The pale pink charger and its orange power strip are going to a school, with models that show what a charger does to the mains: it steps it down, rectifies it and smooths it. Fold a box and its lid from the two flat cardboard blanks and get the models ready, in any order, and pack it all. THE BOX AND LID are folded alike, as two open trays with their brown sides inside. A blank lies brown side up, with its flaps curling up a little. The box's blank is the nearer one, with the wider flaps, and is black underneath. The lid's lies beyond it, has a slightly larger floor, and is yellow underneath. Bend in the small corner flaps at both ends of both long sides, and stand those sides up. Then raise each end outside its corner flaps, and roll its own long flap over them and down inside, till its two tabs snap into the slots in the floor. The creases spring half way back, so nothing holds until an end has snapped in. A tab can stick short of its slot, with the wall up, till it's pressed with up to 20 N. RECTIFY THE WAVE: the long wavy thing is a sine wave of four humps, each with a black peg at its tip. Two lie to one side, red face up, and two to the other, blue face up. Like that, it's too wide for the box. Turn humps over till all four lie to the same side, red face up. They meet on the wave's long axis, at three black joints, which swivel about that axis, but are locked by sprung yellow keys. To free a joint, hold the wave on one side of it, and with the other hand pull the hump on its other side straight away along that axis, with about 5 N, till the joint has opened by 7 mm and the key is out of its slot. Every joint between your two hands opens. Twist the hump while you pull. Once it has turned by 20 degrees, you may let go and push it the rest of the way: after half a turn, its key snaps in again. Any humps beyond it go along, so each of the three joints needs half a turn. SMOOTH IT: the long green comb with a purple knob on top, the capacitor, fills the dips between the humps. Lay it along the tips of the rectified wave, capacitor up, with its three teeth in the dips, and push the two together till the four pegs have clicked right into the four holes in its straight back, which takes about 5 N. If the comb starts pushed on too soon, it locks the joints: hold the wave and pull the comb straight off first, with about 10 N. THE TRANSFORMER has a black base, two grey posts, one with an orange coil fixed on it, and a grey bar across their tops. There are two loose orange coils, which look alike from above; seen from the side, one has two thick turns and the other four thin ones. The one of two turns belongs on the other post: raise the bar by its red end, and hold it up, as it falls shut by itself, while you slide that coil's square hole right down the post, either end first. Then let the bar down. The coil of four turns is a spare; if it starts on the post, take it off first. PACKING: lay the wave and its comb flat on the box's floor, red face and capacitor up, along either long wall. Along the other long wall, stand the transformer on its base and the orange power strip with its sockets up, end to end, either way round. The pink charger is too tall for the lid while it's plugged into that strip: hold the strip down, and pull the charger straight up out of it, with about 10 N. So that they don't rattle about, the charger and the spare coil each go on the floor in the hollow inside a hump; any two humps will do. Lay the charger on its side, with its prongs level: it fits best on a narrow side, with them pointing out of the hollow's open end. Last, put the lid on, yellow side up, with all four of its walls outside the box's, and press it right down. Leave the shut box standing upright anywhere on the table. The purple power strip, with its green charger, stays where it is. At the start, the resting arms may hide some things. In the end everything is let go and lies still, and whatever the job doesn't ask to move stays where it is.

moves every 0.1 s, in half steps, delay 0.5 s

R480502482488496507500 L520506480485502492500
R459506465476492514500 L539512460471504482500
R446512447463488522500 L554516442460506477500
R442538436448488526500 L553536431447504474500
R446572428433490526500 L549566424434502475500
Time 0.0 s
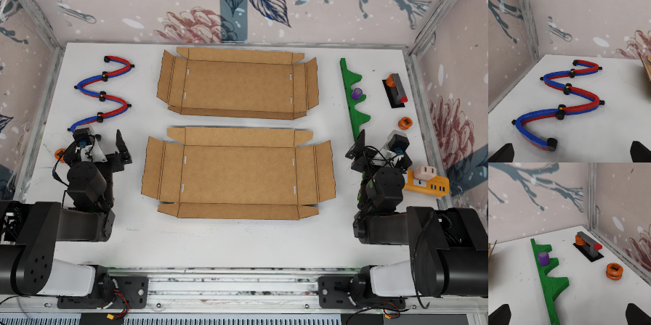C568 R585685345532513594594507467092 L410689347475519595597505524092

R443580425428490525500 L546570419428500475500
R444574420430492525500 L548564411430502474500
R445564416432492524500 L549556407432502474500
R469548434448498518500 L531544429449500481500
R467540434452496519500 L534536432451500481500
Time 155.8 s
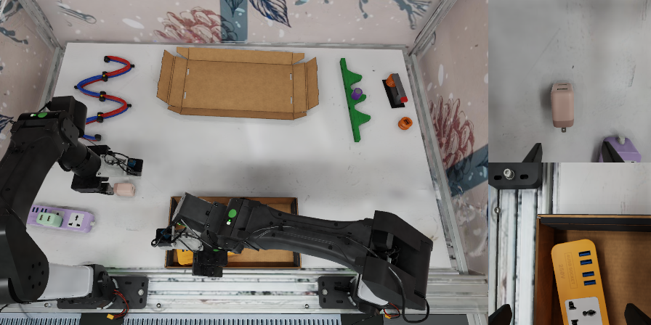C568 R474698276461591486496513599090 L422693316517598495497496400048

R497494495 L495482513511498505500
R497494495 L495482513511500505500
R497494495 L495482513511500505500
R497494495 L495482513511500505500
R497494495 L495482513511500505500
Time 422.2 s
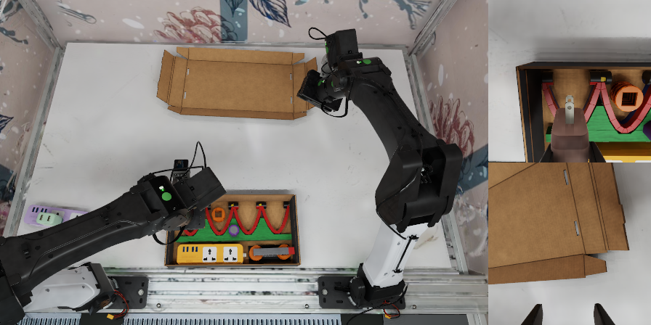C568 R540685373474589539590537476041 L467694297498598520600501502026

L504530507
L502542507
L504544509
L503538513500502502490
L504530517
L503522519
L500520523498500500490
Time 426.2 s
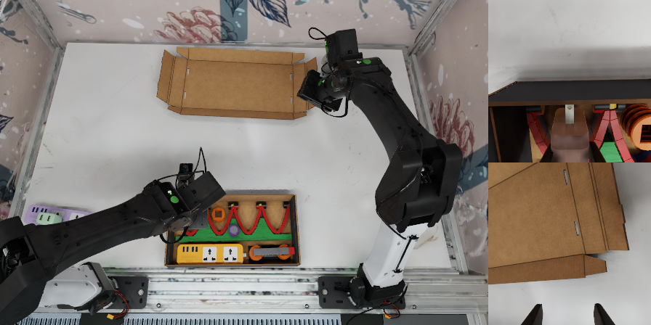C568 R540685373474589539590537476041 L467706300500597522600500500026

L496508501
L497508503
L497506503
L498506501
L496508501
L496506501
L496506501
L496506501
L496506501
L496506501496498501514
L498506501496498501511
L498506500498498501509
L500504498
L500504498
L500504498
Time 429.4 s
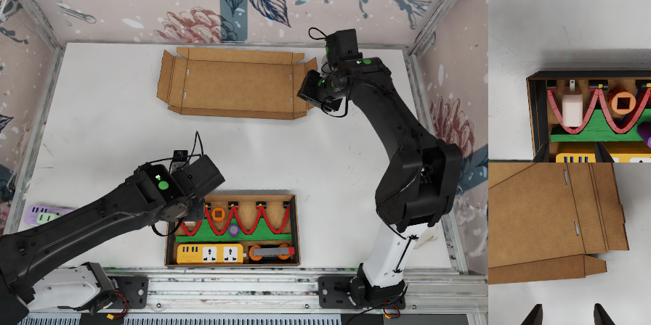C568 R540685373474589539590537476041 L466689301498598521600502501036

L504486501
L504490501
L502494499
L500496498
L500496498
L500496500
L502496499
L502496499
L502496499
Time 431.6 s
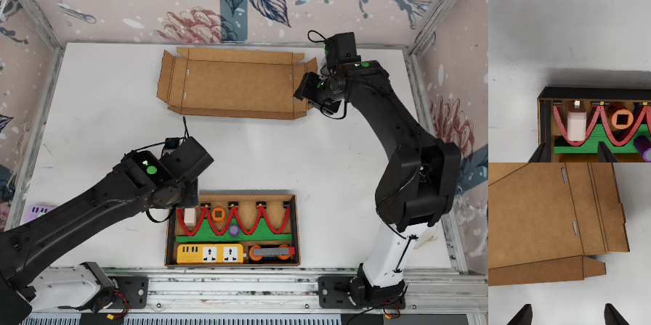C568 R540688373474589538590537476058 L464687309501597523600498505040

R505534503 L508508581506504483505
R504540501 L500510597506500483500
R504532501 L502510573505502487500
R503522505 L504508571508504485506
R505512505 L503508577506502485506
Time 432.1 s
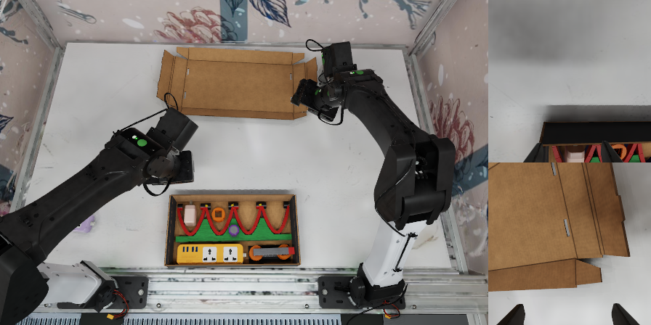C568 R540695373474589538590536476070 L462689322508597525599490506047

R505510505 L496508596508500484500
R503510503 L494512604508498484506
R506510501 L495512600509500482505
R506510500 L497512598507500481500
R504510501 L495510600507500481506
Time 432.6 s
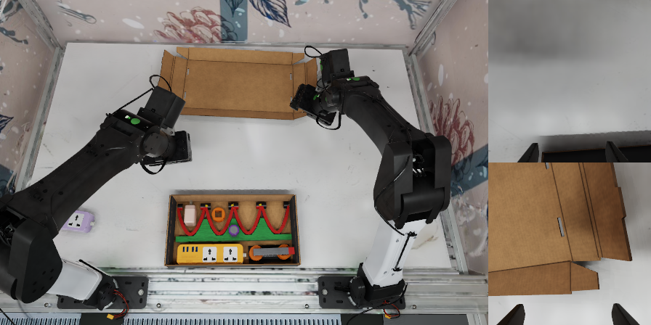C568 R540699373474589538590537476070 L460690335514595527598483508054

R504512499 L495512600507500481506
R504512501 L493512599509500482500
R504510499 L493516593508500484505
R506512500 L493516583508500485500
R504512499 L496516573507500487500
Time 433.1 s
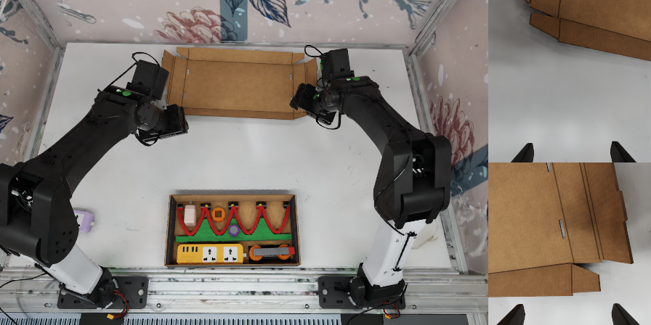C568 R540699373474588539590537476070 L456691354520593531596475513062

R504512499 L499516562507500489500
R504512499 L501514546504502491500
R504512499 L503524530504502493500
R504512499 L501530519
R506512500 L500536515501502496500
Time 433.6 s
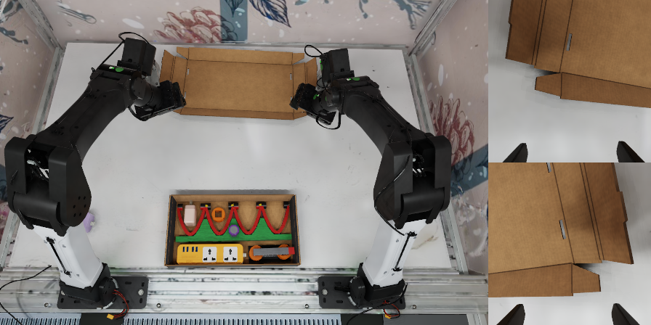C568 R540699373474588539590537476070 L453692370526590535593467516071

R504512499 L499542510
R504510499 L499550506496502499500
R504510499 L497552503
R504510499 L497552503494500499500
R504510499 L497546503
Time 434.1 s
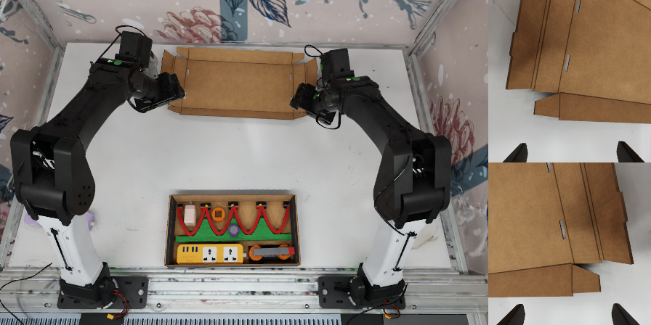C568 R540699373474588539590537476070 L452692376528588538592464516071

R504510499 L497540505
R504510499 L497534503
R504508499 L497532503
R504504499 L499532504
L499532504
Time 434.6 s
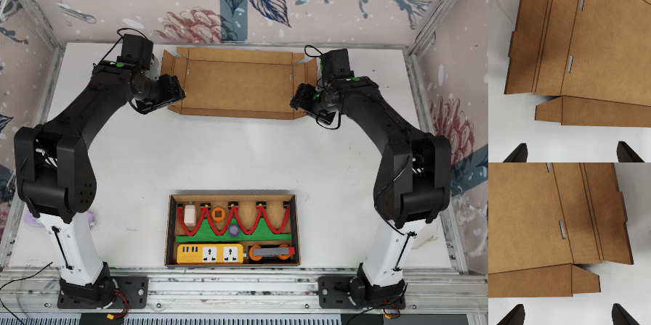C568 R540699373474588539590537476070 L452696377527589537592465516071

L497532503
L497532503
L497532503
L499532504
L499532504
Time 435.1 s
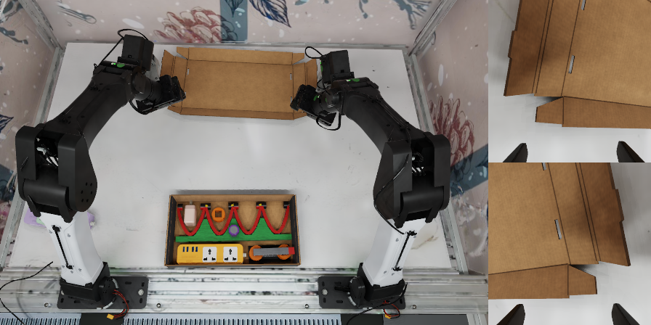C568 R541700373474589539590537475070 L452696377527589537592465516071

L500528502
L500522500
L500520502
L500520500
L500518500
L500518500
L500518500
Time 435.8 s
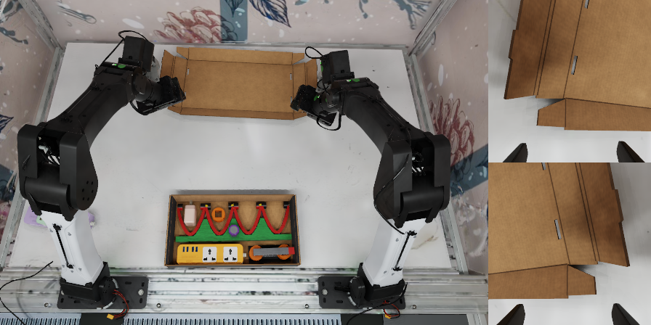C568 R541700373475589538590536476070 L452698377527589536592465517071

L500518500
L502516500
L501512502
L502506500
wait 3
R493514513 L505518512
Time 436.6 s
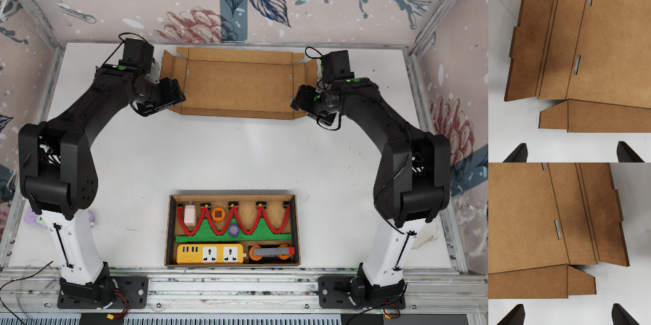C568 R541700373475589538590536476070 L451700377528589536592465517071

R486530523502502499500 L509536521502500500500
R485540527 L510546525
R482542529 L512542526
R485528525 L513524522
R483518525 L515514520
R482506520504502501493 L512502518504500501493
R485500517502502500493 L509498513504500501493
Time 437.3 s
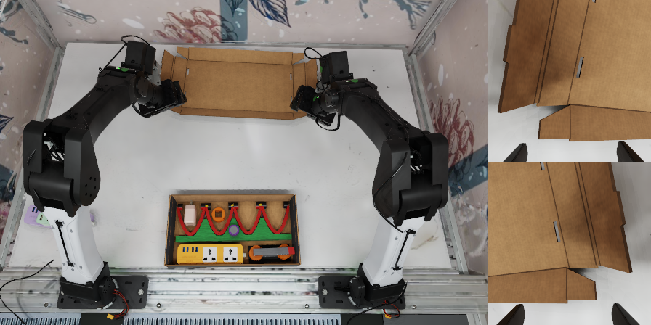C568 R541703374475589538590536476070 L452704378528589535592465517071

R486496513502502500486 L508494510504500501486
R489494512502502500486 L508488510504498501486
R489496510502502500486 L508488510504498501486
R487496509502500500486 L508488510504500501486
R487496509502500500486 L506488510504500501486
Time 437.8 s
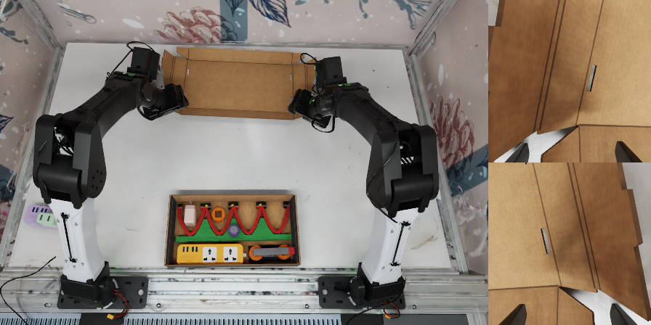C568 R540709376475589538590536475065 L452711380528590535592465517066

R489496510502500500486 L508488510504500501486
R489496510502502500486 L508488510504498501486
R487494509502500500486 L508488510504500501486
R487496509502500500486 L508488510504500501486
R487494509502500500487 L508488510504500501487
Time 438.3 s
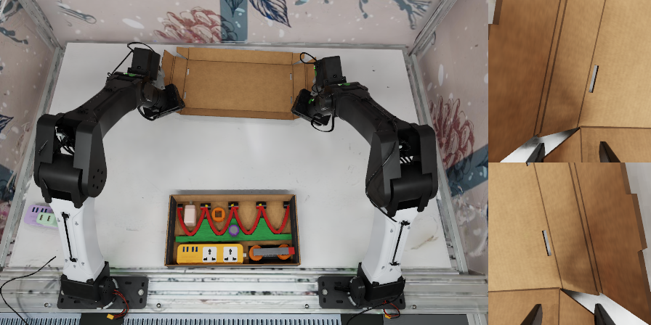C568 R540709377475589538590536475039 L452711380528590535592465517040

R485494509501500502490 L508488510504500501490
R488496507501500502493 L506488508502500500492
R493500502498502500495 L503492505501498502495
R496504499 L499494504
R496504499 L501496502
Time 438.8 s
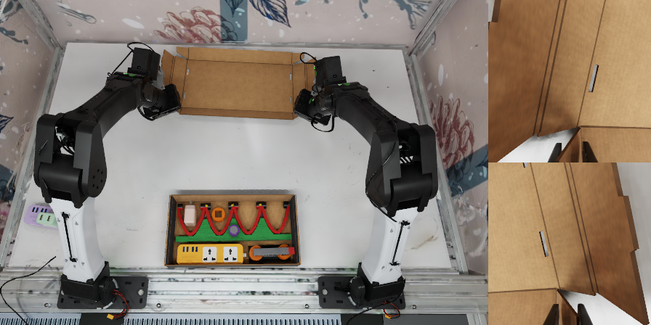C568 R541709377476589538590535475013 L452711381528590535592465517014

R498504500 L499496504
R492502473486502498498 L490496473487496503498
R487502447473502499498 L481494444477496502498
R483500430467502500498 L480494425468496502498
R476498409458502502498 L476492401460496504498
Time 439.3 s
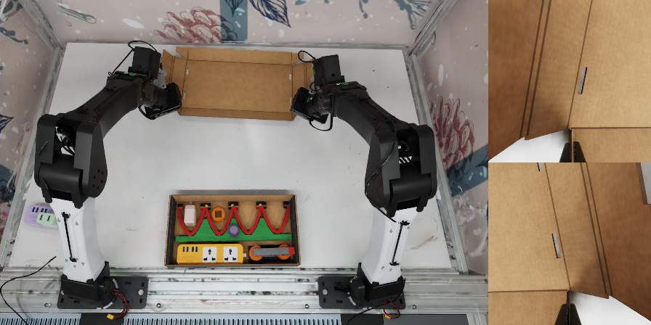C568 R538708378474588540590537477002 L453710381530589535592463515002

R473496396454504503498 L472492385454496503498
R473494388451504504498 L471492379452496502498
R473494381450504504498 L468490374452496502498
R472494377450504502498 L469488372451496504498
R480494400459504500498 L477488397462498503498
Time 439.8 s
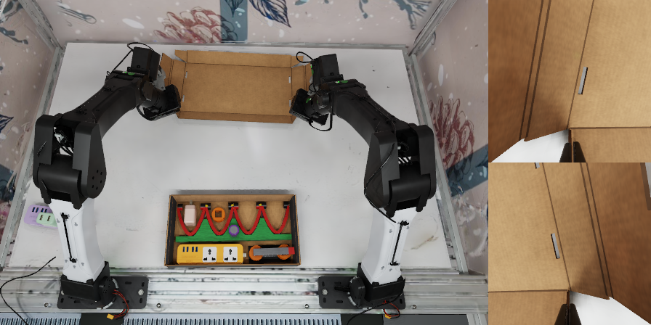C568 R538708374474590534590535476002 L452710377530591530592464517002

R481496398467504500498 L476488399468498502498
R480498394473506499498 L475488397477496502498
R476498384480506499498 L472488383483496502498
R474498386486504498498 L470488383489496503498
R476498399490504499498 L473488396493496502498
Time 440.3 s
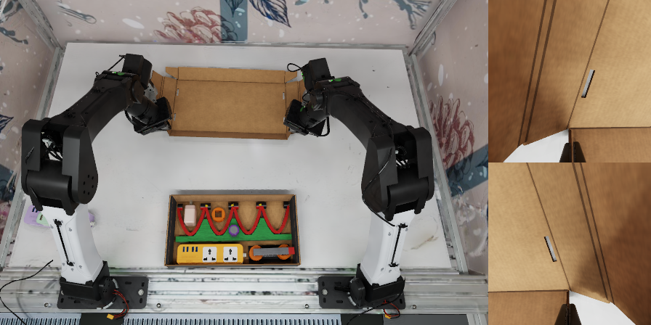C568 R533708360473595513590530470002 L447710362528595510592470526002

R482498417494506499498 L478490416
R500500500500500500498 L500500500500500500498
R500500500500500500498 L500500500500500500498
R499498520 L501500511
R497500505
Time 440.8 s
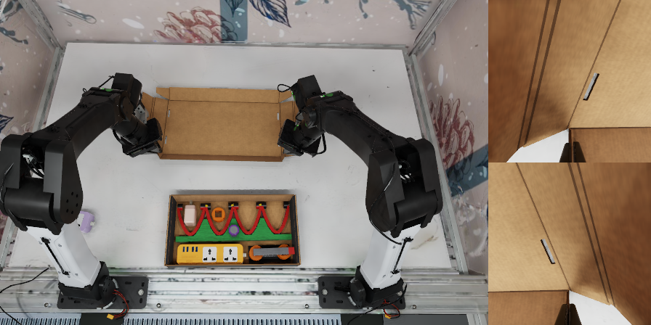C568 R528708343473596503591527468002 L443710343528596500592473530002

L500500494
L496496483
L490492458
L488490449
L490490452
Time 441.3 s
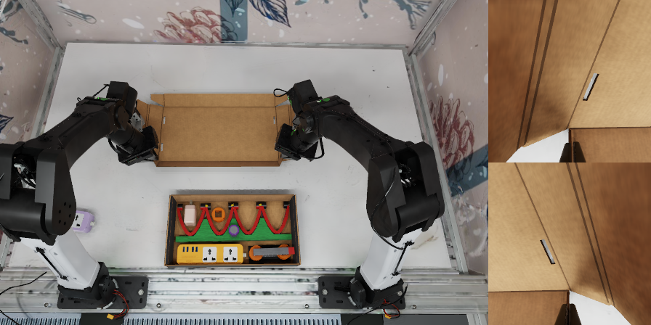C568 R526708341472596502591527470002 L441710339528596501591473531002

R501504494 L494490467495504503498
R505504495 L498490477496506501498
R505504495 L500490477496506501498
R505504495 L499490479496506501498
R507504496 L500490477496506501498
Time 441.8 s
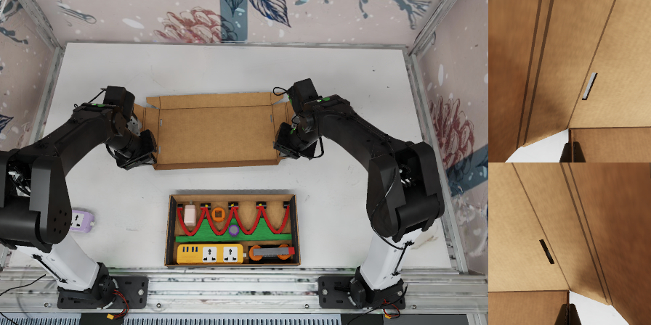C568 R525707342470595503591530471002 L440710336527596503590473533002

R507504496 L499490479496506501498
R505504495 L499490479496506501498
R505504495 L499490479496506501498
R505504495 L499490479496506501498
R505504495 L499490479496506501498
R507504496 L499490479496506501498
R507504498 L499490481498506501498
R508502500 L502490486
R510502502 L502492490
R513504505501502494498 L503494495
R513504505501504494498 L503496497
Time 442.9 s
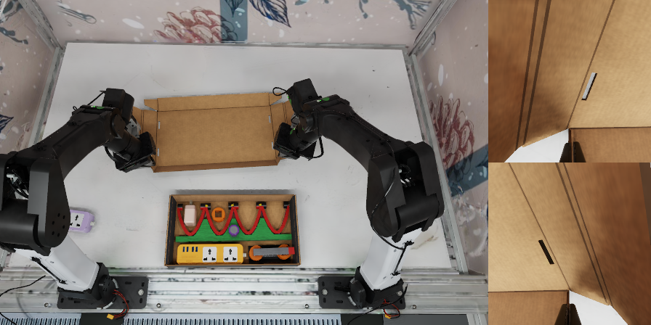C568 R525707341469595502591530471002 L440710335527596502591474534002

R513504505501504494498 L505496497501506496498
R513504505501502494498 L505496497
R513504505501502494498 L505496497501506496498
R513504505501504494498 L505496497501506496498
R513504505501502494498 L505496497501506496498
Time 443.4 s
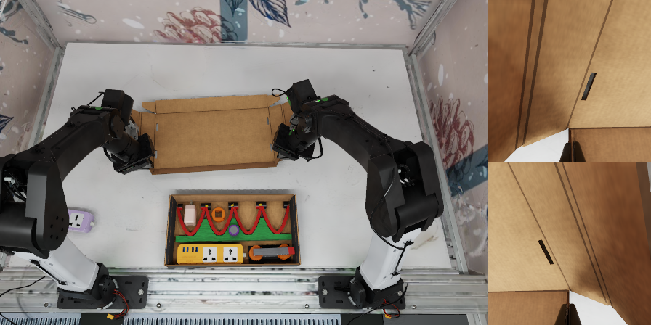C568 R524707340468595501591531471002 L439709333525597500591476534002

R513504505501502494498 L505496497501506496498
R513504505501504494498 L505496497501506496498
R513504505501502494498 L505496497
R512504486502504492498 L505496497
R509504451499508489498 L507496498
R509506432499510489498 L506496500
R511500449501510490498 L509494506
R512498476502508492498 L509494513505496497498
R510498494503504495498 L506494516507494498498
R509498496503506497498 L508494517507492498498
R509498496503506497498 L506494518505492497498
R509498496503506497498 L508494518505492497498
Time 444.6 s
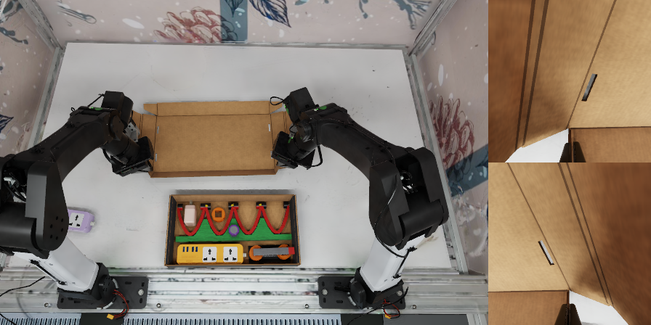C568 R524708334470595500591528469002 L439709331525597497592477530002

R509498496503506497498 L508494518505492497498
R509498496503506497498 L508494518505492497498
R509498498503504497498 L508494518505492497498
R508498500 L508494518505490497498
R508498502 L508494518505490497498
R508500502 L506494518505490497498
R508500502 L506494518505490497498
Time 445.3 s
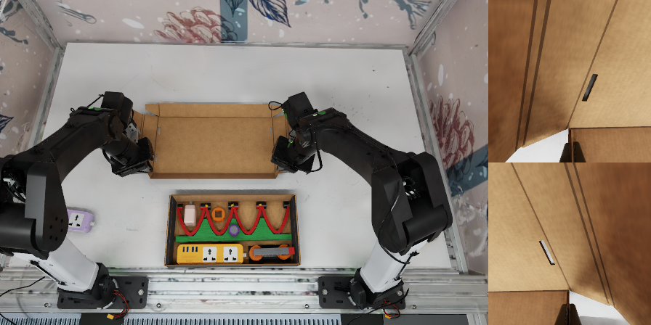C568 R524708332471596500591527468002 L438709331525597497593477529002

R508500502 L508494518505490497498
R508500502 L508494518505490497498
R507500504 L508494518505490497498
R507500504 L508494518505490497498
R507500504 L508494518505490497498
R504500491 L503494505505490497498
R501500482 L500496494504490499498
R496500474 L496496484504492499498
R496500476 L494500482502494500498
R495500480 L494502484502494500498
R494502484 L493504486500494500498
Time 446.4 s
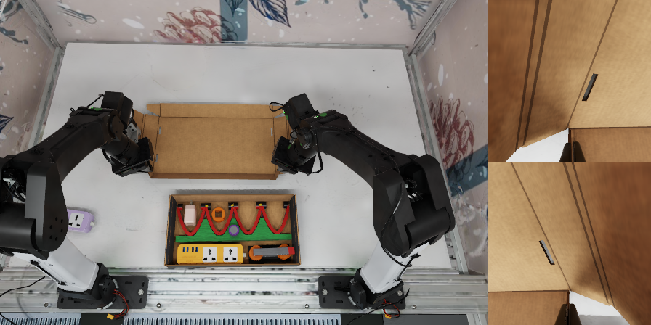C568 R524708331471596501590527467002 L439709331526597498593476529002

R492502483 L491504485500494500498
R492502482 L493504486
R494502484 L493504488
R496500491496506499498 L495504495
R497500497 L496504499
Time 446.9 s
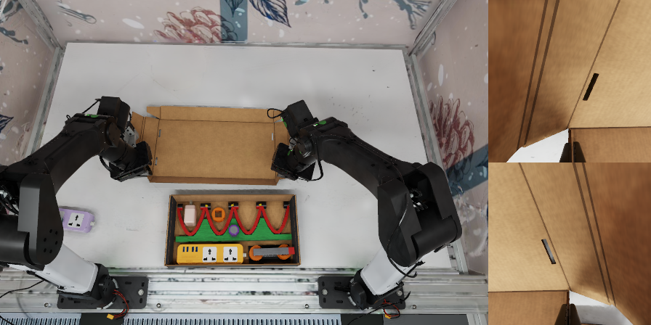C568 R524708327473596502591527470002 L439708328527596500592474530002

R499500498498506500498 L498504501
L498504501
L498504501
L498504501
L498504501
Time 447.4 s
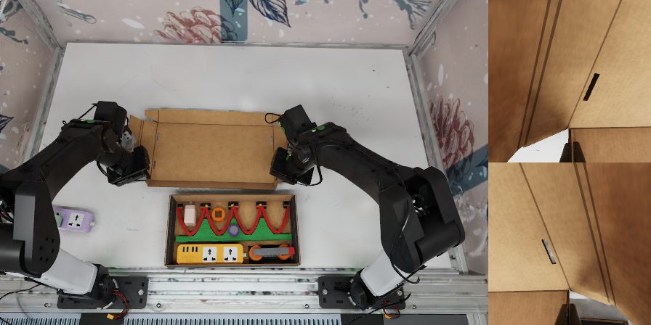C568 R523708325473596502592527470002 L438708325527596500592474531002

L498504501
L498504501
hold
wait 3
R500500500498502500532 L500502502500496502532
R500500500498500500532 L500502502500496502532
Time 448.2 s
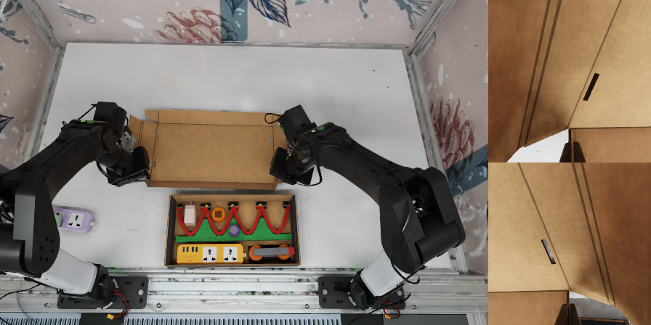C568 R523708325473596502591526469002 L438708325527596500592474530002

R495500497499492504521 L498502501500498502521
R486498497500484508500 L494504500
R483498496499480510500 L494504499
R481496495499478510500 L494504499
R490454489499474510500 L485460494499504506500
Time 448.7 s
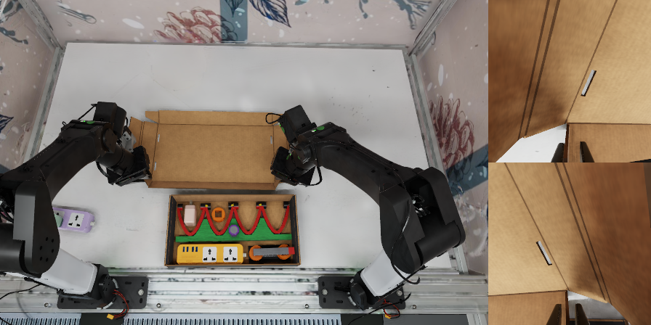C568 R524708325476597503590524463022 L438708325528596500591473532023

R502410486497468512500 L478418490497508503500
R499406518500458515507 L476416521500518502507
R492416556508448518507 L478438552502526499507
R487450552508448518500 L485478544498528501500
R483482549502442517509 L488508546494532500509
